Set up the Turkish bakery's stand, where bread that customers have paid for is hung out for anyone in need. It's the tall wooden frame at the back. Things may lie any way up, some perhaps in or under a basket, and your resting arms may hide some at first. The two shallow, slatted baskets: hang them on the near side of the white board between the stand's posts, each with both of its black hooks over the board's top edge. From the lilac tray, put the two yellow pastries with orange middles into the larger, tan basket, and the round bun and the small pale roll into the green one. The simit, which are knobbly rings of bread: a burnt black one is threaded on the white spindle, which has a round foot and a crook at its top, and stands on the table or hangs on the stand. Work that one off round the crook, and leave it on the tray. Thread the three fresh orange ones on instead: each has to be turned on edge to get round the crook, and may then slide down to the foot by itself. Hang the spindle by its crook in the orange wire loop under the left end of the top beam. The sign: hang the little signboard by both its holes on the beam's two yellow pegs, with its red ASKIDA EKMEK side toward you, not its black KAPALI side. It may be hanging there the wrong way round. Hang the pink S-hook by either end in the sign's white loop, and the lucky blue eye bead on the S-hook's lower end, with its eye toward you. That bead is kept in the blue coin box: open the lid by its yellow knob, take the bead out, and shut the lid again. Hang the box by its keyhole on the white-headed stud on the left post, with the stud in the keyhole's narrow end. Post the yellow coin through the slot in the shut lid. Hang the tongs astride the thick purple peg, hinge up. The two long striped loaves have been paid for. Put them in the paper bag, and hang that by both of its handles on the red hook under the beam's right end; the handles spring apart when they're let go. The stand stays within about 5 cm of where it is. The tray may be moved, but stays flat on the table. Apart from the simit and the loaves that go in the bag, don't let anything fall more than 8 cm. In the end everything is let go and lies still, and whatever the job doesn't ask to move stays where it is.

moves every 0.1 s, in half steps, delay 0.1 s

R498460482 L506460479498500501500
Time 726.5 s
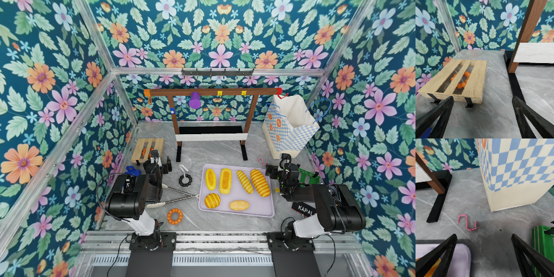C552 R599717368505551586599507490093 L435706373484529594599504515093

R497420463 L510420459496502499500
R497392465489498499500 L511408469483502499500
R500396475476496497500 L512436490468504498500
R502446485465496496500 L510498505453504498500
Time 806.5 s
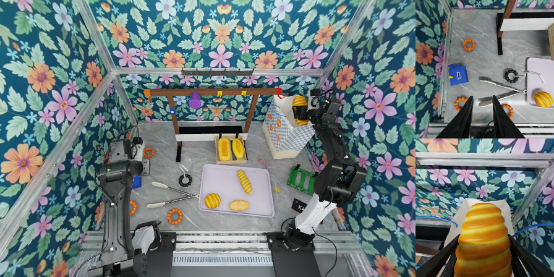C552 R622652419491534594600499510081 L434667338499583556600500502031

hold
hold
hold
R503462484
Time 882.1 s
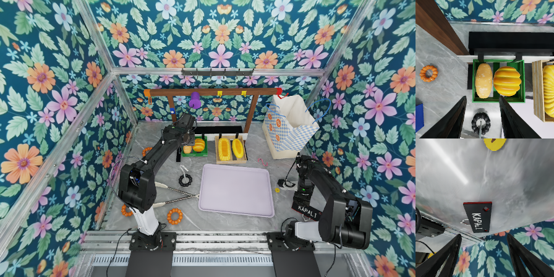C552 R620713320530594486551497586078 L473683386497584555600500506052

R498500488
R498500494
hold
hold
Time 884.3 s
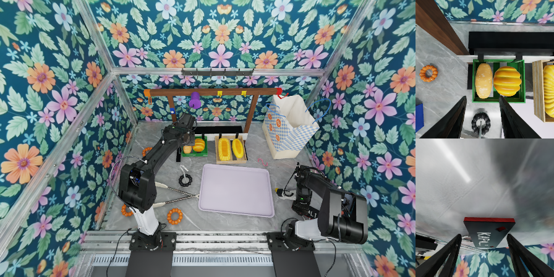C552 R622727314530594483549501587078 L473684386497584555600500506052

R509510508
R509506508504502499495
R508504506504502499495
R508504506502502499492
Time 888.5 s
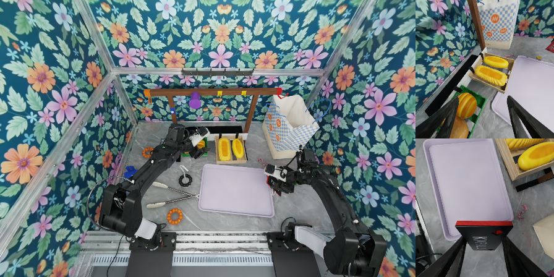C552 R579693335455584529533485593060 L500670372573546551547520414077

R398394543547468555500 L545468456532562494500
R397390541545470557500 L548464460531562492500
R399386540545470557500 L546460458533562492500
R400386536545470557500 L545460456532562490500
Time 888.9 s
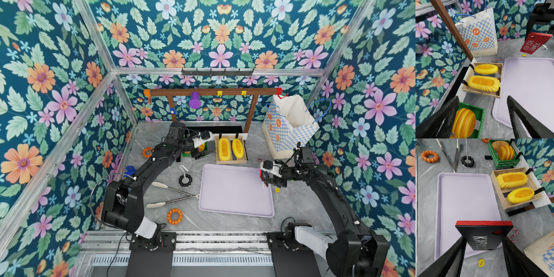C552 R567685340436568535526477594060 L506667368584540536525530408077

R401390531545468557500 L544464453531562490500
R403394526543466556500 L543470449527562492500
R405394526543466556500 L542472447525562494500
R407390525543466556500 L541474443523562495500
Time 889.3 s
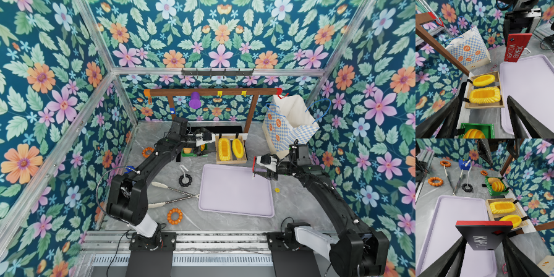C552 R555675346420547536522467592060 L512662366592534520503544410077

R412392521542468554500 L526484450515548495500
R423394514540470548500 L513494456506534494500
R435398508539472542500 L503500461498522494500
R454412500533478532500 L502498468496516495500
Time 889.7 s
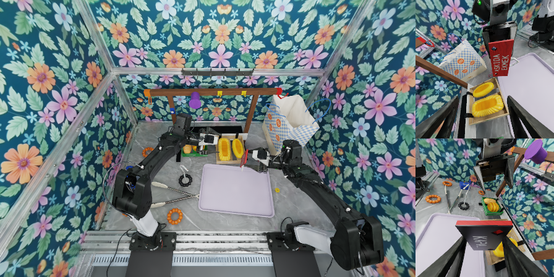C552 R544668351409526532521461590060 L516660363594532506487553416077

R462422493530480528500 L502500472494514495500
R465430488529480525500 L502500474492512496500
R465438488526480521500 L502500479492510496500
R469442487525482519500 L502500485495506497500
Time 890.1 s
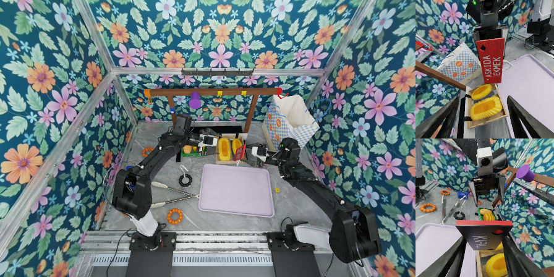C552 R539662353405513530521457588060 L516660361595531502485553417077

R472444486524484517500 L501500491
R474444483524484517500 L501502496
R474448483522484516500
R474452485522484516500
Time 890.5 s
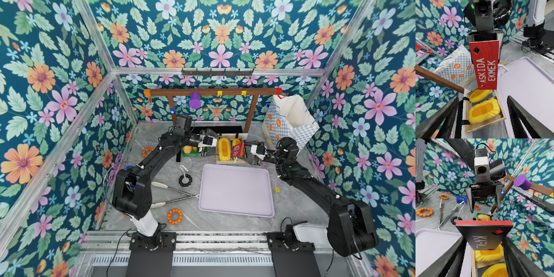C552 R536659355404507527521454586060 L516659360595530499483552416077

R480456483519486513500
R485460480518488511500
R488460476517490507500
R488464476515490508500
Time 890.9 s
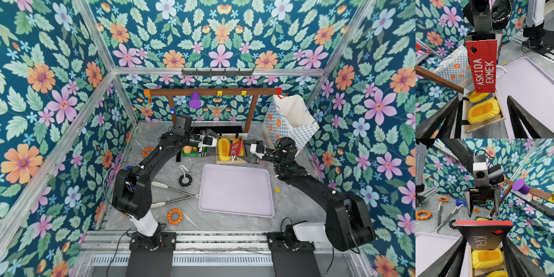C552 R535658355403503526521453586060 L516659360595530499483552416077

R489466478514490506500
R489468478514490506500
R492470482514492506500
R496474487512494505500
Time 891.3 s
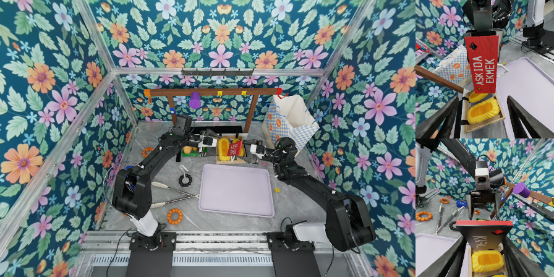C552 R534656354403501523520452585060 L516660360595530499483552416077

R500480492509498503500
R501488496
R501492497
hold
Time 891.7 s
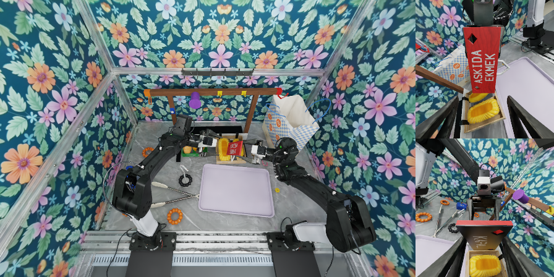C552 R533654353402498521518448583060 L516660360595530499483552416077

hold
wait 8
L523504499
L542510499499500503500
L551512501
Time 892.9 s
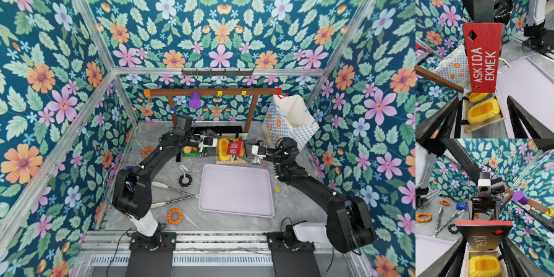C552 R533653352402498520518447583060 L517660359595530499483552416077

L548514506
L538518515
L533518517
L526516515
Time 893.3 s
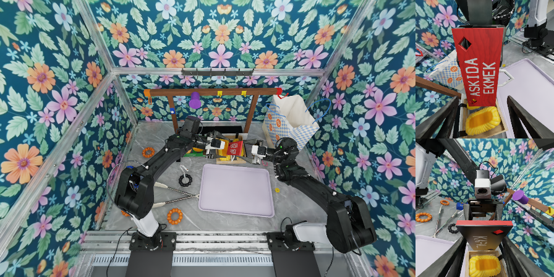C552 R533653353402498521519448583060 L524661358595531498482552417077

L523514514
L521514514
L523516512
L524518511
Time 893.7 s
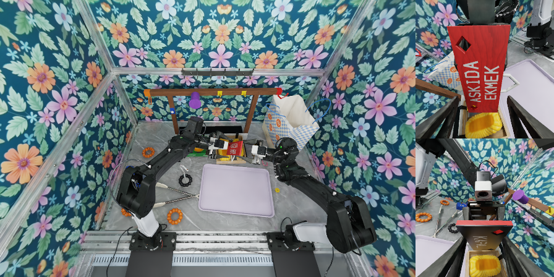C552 R533654353402498521519448583060 L527662358595531499482552417077

L524516511
L518514511498498501495
L512512513498498501495
L512510511498500501492
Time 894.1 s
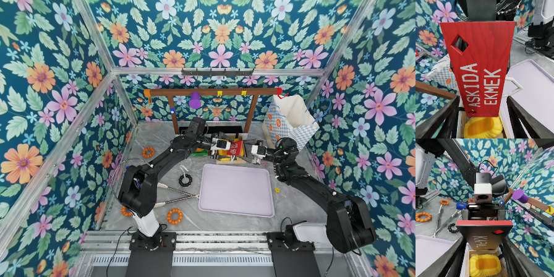C552 R533654353402499522519448583060 L529663358595532499482551416074

R499498496 L511510509498500501492
R499498496 L511510509500500500492
R499498496 L511508509500500500492
R499496496 L511506509500500500492
